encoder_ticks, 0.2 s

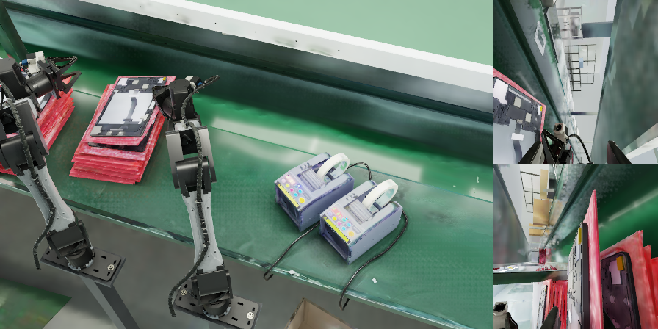R joints 31 128 86 26 -24 73, 501 186 139, 55 79 -27, 0 -32 -95, 29. L joints 44 106 67 28 70 -76, 432 392 243, 90 -44 -6, 3 -8 100, 50. Camera -379 -421 1203, 55 21 -81, 33 -94 -1
2398,3509,3023,2342,1777,2879,29,2553,3254,2808,2371,2843,1179,50

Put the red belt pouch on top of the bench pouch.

2401,3499,3039,2252,1752,2809,37,2553,3253,2808,2359,2855,1176,51
